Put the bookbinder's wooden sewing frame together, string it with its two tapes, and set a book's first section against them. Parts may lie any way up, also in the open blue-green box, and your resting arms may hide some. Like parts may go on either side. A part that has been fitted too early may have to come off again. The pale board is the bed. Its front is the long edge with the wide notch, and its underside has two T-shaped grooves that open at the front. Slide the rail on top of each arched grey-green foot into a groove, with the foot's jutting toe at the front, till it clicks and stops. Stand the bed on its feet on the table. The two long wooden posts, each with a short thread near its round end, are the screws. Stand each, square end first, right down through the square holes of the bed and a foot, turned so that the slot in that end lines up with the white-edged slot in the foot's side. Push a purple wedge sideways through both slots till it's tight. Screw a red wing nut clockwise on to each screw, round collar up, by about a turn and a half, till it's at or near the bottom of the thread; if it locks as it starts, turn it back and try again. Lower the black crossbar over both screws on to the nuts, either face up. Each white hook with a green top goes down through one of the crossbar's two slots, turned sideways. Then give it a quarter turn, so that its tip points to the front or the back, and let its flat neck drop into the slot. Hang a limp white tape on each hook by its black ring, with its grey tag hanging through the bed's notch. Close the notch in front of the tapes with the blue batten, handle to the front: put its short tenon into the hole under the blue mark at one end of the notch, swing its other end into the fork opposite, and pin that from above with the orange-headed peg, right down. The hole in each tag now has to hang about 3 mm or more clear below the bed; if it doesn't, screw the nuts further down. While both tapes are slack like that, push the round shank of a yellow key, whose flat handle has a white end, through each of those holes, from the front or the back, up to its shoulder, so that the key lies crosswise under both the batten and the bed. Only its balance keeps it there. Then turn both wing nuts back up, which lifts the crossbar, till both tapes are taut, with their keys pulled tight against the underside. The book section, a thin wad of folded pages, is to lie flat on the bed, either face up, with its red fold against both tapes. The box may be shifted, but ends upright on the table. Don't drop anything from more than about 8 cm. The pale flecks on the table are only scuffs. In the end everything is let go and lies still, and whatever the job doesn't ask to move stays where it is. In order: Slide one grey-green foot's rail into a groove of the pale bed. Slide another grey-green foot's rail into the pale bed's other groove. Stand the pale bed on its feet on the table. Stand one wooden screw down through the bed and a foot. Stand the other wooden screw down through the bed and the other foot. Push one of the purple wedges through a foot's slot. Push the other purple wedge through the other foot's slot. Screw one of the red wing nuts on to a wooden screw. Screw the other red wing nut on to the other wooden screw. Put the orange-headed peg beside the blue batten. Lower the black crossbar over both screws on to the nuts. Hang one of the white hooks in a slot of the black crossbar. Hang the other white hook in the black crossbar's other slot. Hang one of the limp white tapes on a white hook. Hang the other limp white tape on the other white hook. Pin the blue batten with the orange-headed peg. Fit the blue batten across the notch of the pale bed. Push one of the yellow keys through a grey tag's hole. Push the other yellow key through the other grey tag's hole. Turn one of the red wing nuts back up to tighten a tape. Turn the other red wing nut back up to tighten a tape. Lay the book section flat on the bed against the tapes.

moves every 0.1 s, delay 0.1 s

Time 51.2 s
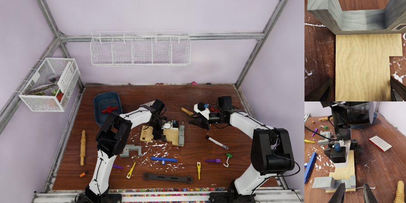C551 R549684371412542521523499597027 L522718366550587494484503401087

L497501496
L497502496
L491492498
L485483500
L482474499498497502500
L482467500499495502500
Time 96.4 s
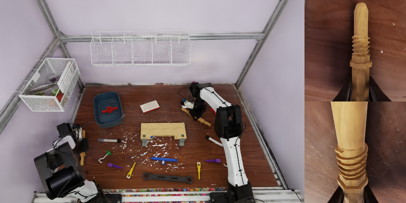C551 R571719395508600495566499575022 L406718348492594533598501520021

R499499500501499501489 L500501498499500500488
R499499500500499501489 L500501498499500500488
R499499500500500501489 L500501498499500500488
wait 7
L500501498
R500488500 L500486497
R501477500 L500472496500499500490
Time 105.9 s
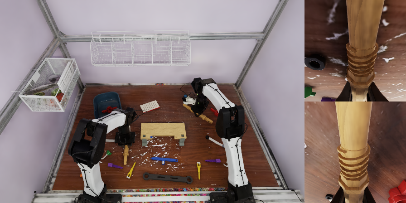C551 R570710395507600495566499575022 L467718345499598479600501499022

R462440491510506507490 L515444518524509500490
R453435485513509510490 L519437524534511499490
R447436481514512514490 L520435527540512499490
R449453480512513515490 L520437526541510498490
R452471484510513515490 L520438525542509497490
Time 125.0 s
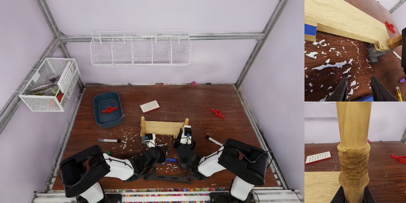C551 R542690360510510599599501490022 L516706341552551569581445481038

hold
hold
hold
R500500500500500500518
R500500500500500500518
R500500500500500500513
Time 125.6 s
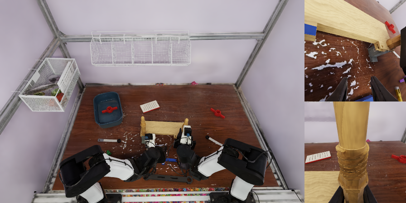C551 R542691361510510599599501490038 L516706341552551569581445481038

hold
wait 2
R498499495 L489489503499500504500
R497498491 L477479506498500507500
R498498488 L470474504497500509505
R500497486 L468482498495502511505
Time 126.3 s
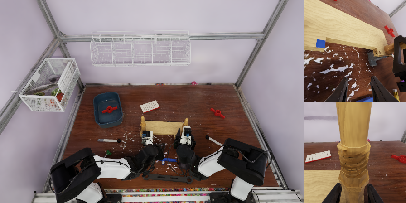C551 R541691360509511599600500491038 L511696345549548572581444482041

R502496486 L461498488490504517506
R503493486502502503500 L453506484487504521500
R504492487502503503500 L447509484485504525507
R505492486502503503500 L445512484483504527505
R507493486501504502500 L446521485480504530508
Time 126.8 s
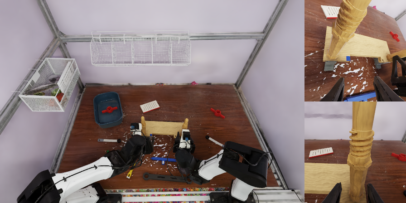C551 R540692355508511599600498492038 L494688346539559571589457486051

R508495486501504501500 L448528484478505531506
R515500485501505497500 L452532484478505530508
R522505484500507493500 L455531484478505528505
R536510485500510487500 L457529482476506526507
R545510487500513484500 L457525480475506525505
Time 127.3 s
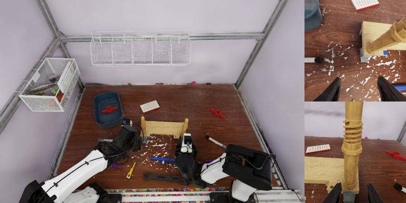C551 R545694350512512599599490489038 L475693346516580557599486492062

R548507495499516484506 L458520476474506522508
R545502504498517484506 L458517472472507520506
R541497518496518487507 L459514468470507518508
R539494528494518490500 L460512465469506516505
R537490533492516493506 L465508460468507512508
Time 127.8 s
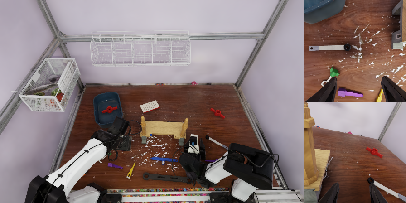C551 R563698353534513593591471470047 L459696342496593535599508491074

R533489535491513495500 L469505456466507509505
R527486535491509499506 L475505454465506506509
R522485537491506501505 L479507453464506504507
R514480537490501504507 L488514453463505503506
R509477536488496506505 L495519455463504502500
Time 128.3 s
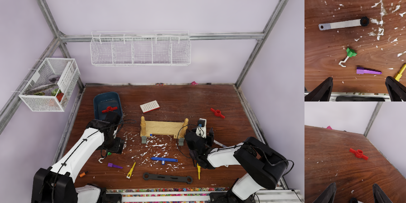C551 R576693368550522583585468457057 L448697333488599505598513483086

R497480528484489506507 L508527461466504501500
R488484520481484504505 L517532466469503501500
R484494508477481503506 L519528471476501500500
R485501500474481503500 L518524474481499500500
R492515491472485502505 L510514478487497500500
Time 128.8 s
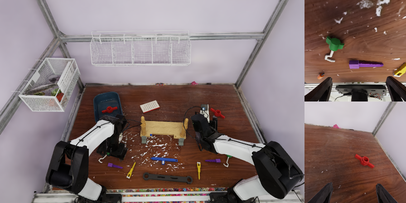C551 R575686378537542583592468476067 L453707327486596478596508474087

R496525486471488502500 L504509479489497501500
R501534479470492502500 L501505479490497502500
R504536475470494502500 L500504479489497502500
R505535472470496502505 L499504478489498502500
R506534469470498503505 L499504478489498502500
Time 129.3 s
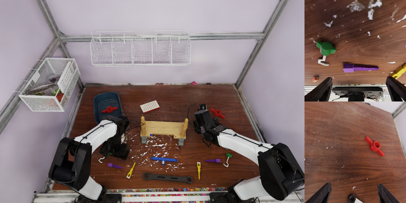C551 R576698372528570566594466497072 L454709327486596476597507475087

R506530466471500504505 L498502480490498502500
R506527464471502505500 L498500485493499502500
R506522461471504506500 L498499491496499501500
R505519459471505507500 L499499495
R505515456471506507505 L499499498
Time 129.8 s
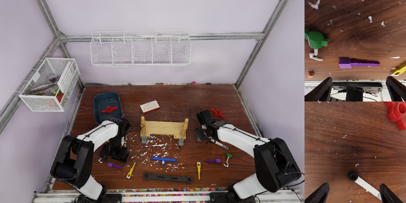C551 R579709360524590537596472507076 L454709322485594468597507476087

R504512454471506507505
R503508452471507507505
R503504450471508507500
R502500450471509506500
R501496449471510506500
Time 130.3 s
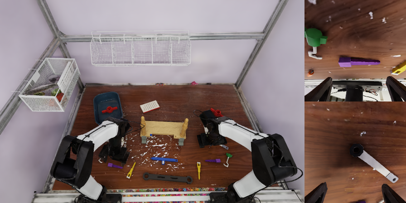C551 R581713346517598505598483507083 L454709321485594468597507476087

R500491449471511506505
R499488449470512506505
R498486454473511505500
R497485459476510504500
R498487469483507503500
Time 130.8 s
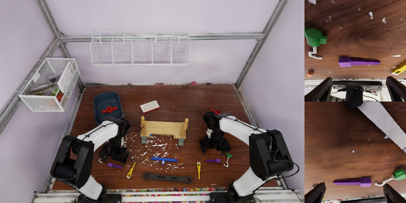C551 R581712333509597476600491499088 L454709321485594468597507476087

R499488478488505501500
R500490484492503500500
R500491488493502500500
R500492489494502499500
R500492490495502499500
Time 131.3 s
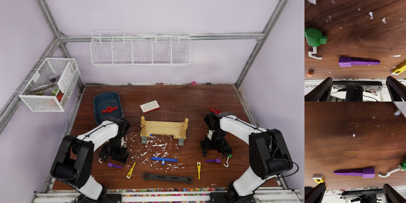C551 R580710330506595470600493497088 L454709321485594468597507476087

R501494491495502499500
R501496492496501499500
R500497495
R500499498
hold
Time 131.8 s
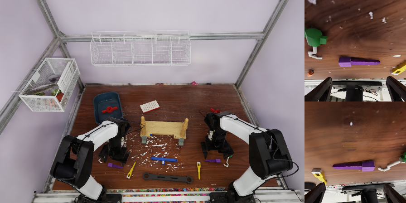C551 R580709327506594465600492495088 L454709321485594468597507476087

hold
hold
R499506498500499500500 L500506498
R499511495500498500500 L499511495
R499515495 L498515494
R499518495500497501500 L498515495
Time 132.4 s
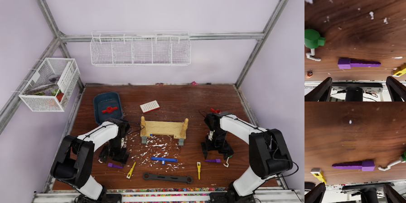C551 R580710326507593464600491496088 L453712320485593467597507476087

R498519498 L499514499
R498519500502498501500 L500515500
R498518501502498501500 L500515500
R498518501502498501500 L500516499
R499513502502498501500 L499512499
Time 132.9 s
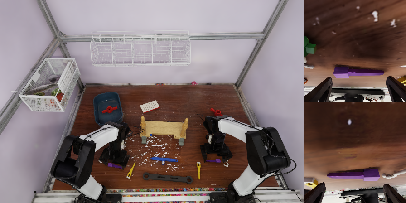C551 R580715325507593464600491496088 L453716320486594469597507476087

R499510501502498501500 L499508499
R499506501502498501500 L499505499
R499506500 L499504497
R499505499 L499504497
R499505499 L499503496
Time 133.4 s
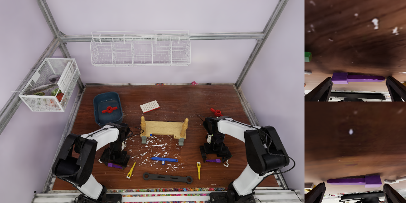C551 R580717326507593465600491496088 L454718320486594470597507476087

R499504499 L499502497
R499502500 L499502498
L499502498
R500501500501499501477 L499502498498500500476
R500501500501499500477 L499502498498500500476
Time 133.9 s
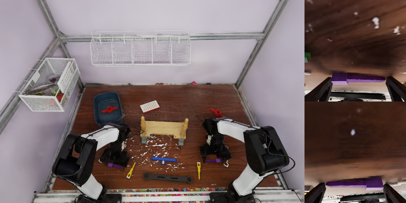C551 R580718325506593465600493497078 L454718320487594469597506476078

R500500500501500500487 L498501499499500501487
R501500500501500499488 L498501499499500501487
R501500500501500499488 L498501499499500501487
R501500501501500499488 L498501499
L498501499
L498501499
L498501499
L498501499
L498501499
L498501499
L498501499
L498501499
R501485499 L497485499500500501490
R502470498 L496469500501499501490
R504454494503501497490 L488456500503500501490
R507441490505502496490 L482447503507500500490
R512442484507503494490 L474448498509501501490
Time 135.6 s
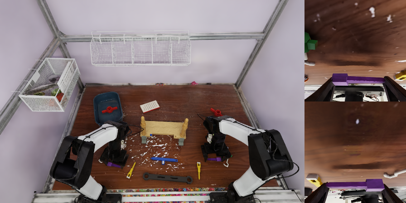C551 R579709326506595470600494498077 L452710320488595471597505477077

R516448478507505492490 L470451491509502503490
R519462489511507489490 L473460493512503505490
R520472504515509487490 L478466498517503506490
R520486527521511485490 L487476507521504506490
R520494544526513484490 L493484512523503505490
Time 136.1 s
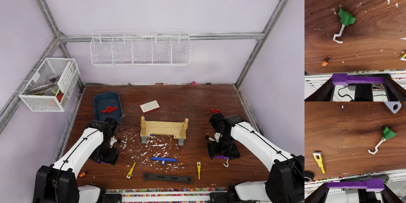C551 R584696323513598485598485491077 L444696319486598489597511477077

R519499559532514485490 L498494517523502505490
R518500568535516486490 L501499522524501504490
R518498568536517487490 L505500528527499503490
R518496568536518488490 L507498532529497502490
R519492567537520489490 L511495533531496499490
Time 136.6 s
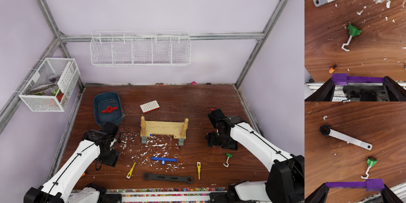C551 R589698343528595516593478470077 L445698322482598512595521475077

R520488567538522491490 L513492535531495496490
R520490572539523492490 L516489534531495493490
R519493576540523493490 L518486533531494491490
R515501575536521494490 L521485532531494489490
R513506572532518495490 L523485532530494488490
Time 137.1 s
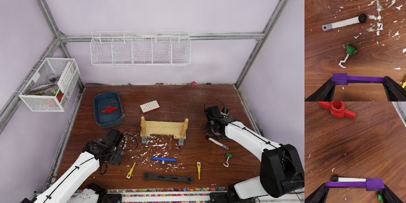C551 R593701365542581541582485445077 L451699329487591539596521482077

R511510563527515497490 L527487534530493487490
R510511557524513498490 L530488536530493486490
R509506548521511499490 L534492540529493485490
R509501542519509499490 L536494543529492485490
R508494535517508499490 L533494541525492486490
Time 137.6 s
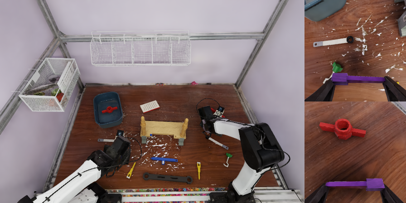C551 R593713379548573548577491436077 L462703337496580559598514487077

R508491531516507499490 L529493537521493487490
R508491526514507499490 L525492531519493488490
R509492523512507499490 L524492527518494488490
R509494521510507499490 L523496522516495489490
R509495520510507499490 L521498521515495489490
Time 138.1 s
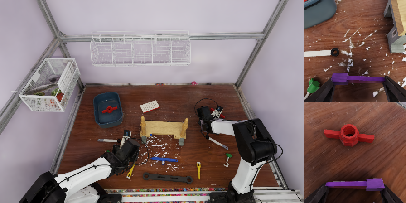C551 R593716384549570552575495435077 L470710342498575566599510491077

R509495518509506499490 L519495520514495490490
R510496516509506499490 L517492519514496490490
R510495515509506499490 L515489518513496490490
R510496513508506499490 L513488517512496491490
R510497510506505499490 L512489515511496492490
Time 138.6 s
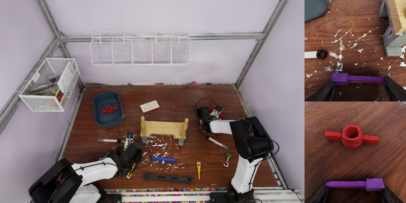C551 R593717387550568554575498434077 L473715344501571570599507492077

R510498509505505499490 L512490514511496493490
R510499507505505498490 L510491513510496493490
R510500507504505498490 L510492513509496493490
R510500506504505498490 L508491512509497493490
R510499505503505498490 L508492511509497494490
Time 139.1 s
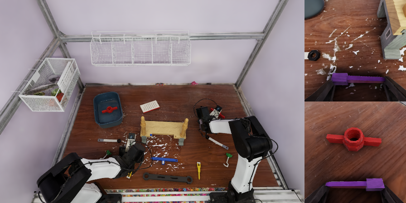C551 R593717388550567555574500433077 L476718346501570572600505493077

R510499504503505498490 L506492510508497495490
R509499503502504499490 L505493509507497495490
R509499503502504499490 L503494507506498496490
R509499503502504499490 L502495506505498497490
R507499503502503499490 L502496506504498497490
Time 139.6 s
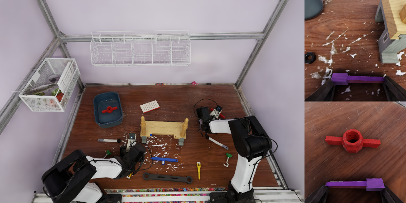C551 R595717388552566555573500432077 L477718347502566575600502495077

R503499502 L502497505504498498490
L502498504503499498490
L502499503502499498490
L501499502
L502499501
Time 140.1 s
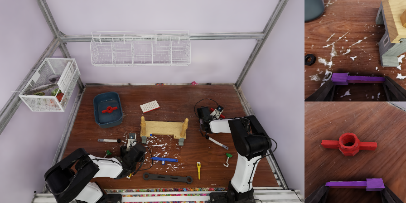C551 R596717388553565555572500430077 L477718348502565576600502496077

L502499501
L502499501
hold
hold
hold
hold
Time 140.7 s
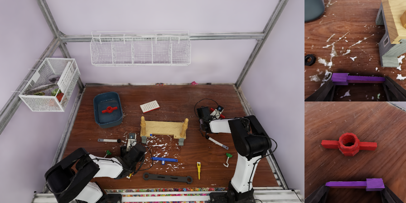C551 R596717388553565555572500430077 L477718348502565576600502496077

hold
hold
hold
R500500501500500500514 L501499500501500499514
R499500501500500500513 L501499500501500499512
R500500500500500500510 L501499500501500499509
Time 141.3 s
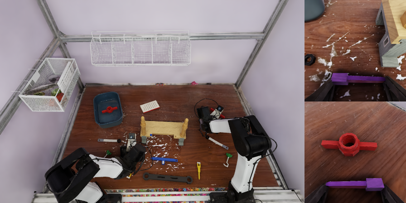C551 R596717389553565555572500430088 L477718348503564576600500496087

hold
hold
hold
R498497498 L500489497500500501500
R497494497 L499478493
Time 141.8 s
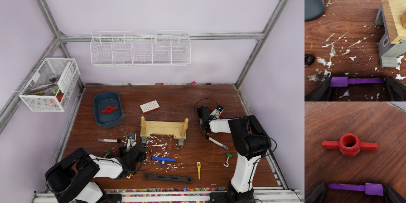C551 R596717389553565555572500430088 L477718348503565576600500496087

R496490497 L498466485499503502500
R496487496 L497456482500505501500
R496482495 L493466489499514503492
R494478494 L487482496498522505492
R489466490502496500500 L485497502497531508488
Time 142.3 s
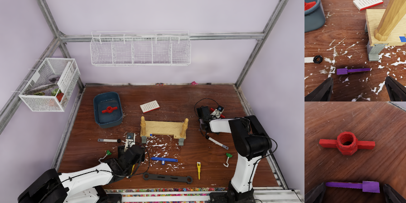C551 R596717387554566552571498430088 L477704344513563577599497485080

R484457487503493500500 L489504502497539509492
R492462488504484500492 L499502501498546507488
R502476489503475499492 L506497501499551504492
R507493492501466498488 L509495500501553502488
R507495501503460499492 L511490501502554501492
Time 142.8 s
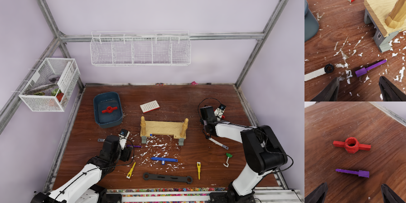C551 R596708381544566561582499442077 L467709345535572561586501449062

R500489510506455500488 L512484503505554499488
R494482514510451500492 L510482503506554498492
R491479514511449500488 L507484501506553497488
R489480511511448499492 L504487498505551497492
R487481508511447499488 L502488494504548497489
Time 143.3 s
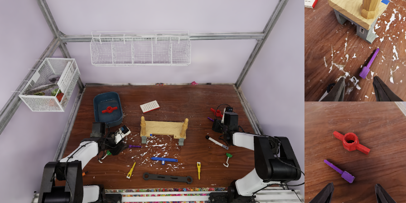C551 R604710381511567573598502483058 L465709349561574530545499411043

R486482505511446499492 L501488491503545497493
R486484503511446499488 L501489489502537496493
R487487502510446500492 L500490487500530496500
R485490497508448501489 L501490486500519496500
R484493492507450502493 L502489488499511496500
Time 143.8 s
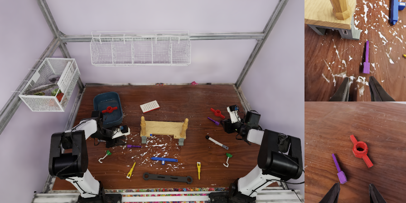C551 R609707383472562573594501535040 L464709350567574503504501400033

R482494489506457502494 L502489491500506496500
R481495487505465503500 L501489495500503496500
R481496486504475504500 L501489498500502496500
R482495487503484505500 L501490499500501496500
R485495490503490505500 L501491500500500497500
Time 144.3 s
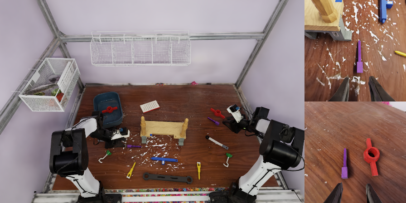C551 R607706382450561561576499565035 L464707348568573500499501400033

R488494494503493505500 L501494500
R490494496503494504500 L501496500
R491494497503495504500 L501497501
R493494498502496504500
R495495499502498503500
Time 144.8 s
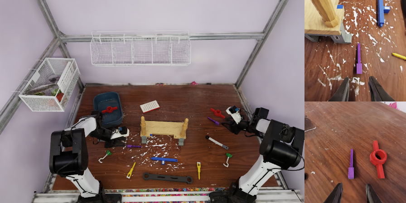C551 R605706381445559559573499569035 L464706348570571499499500400033

R498497500
hold
hold
hold
hold
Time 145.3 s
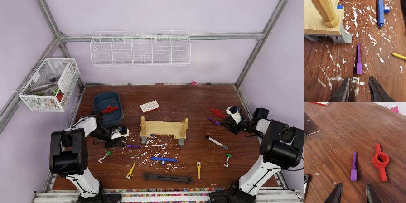C551 R604705381443557559572500569035 L464706348570571499499500400033

R494510505 L508509499
R487519509 L516518498500500499500
R484528512 L519526496
R482533512497501500500 L520529495
R489527511498502499500 L514526499
R495521509499503498500 L509524501
